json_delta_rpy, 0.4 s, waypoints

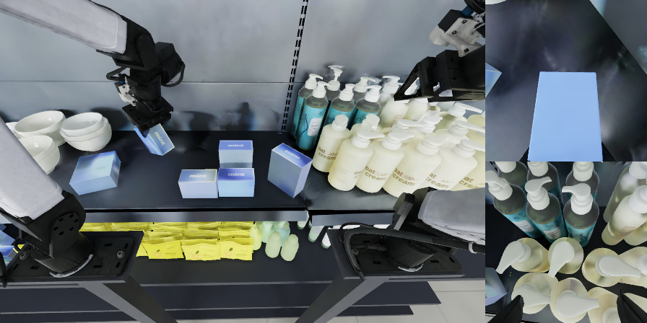R 213 -361 244, 66 10 -75, 7 -100 -7, 76. L 317 248 96, 31 30 -90, 78 -62 6, 40. Camera -165 3 404, 75 -2 -66, -2 -100 1

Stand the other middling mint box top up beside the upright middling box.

{"right": {"position": {"x": 0.0, "y": -0.1, "z": -0.2}, "grip": 0.82}, "left": {"position": {"x": -10.6, "y": -30.0, "z": 27.0}, "rotation": {"roll": -20.9, "pitch": 4.2, "yaw": 9.2}, "grip": 0.38}}
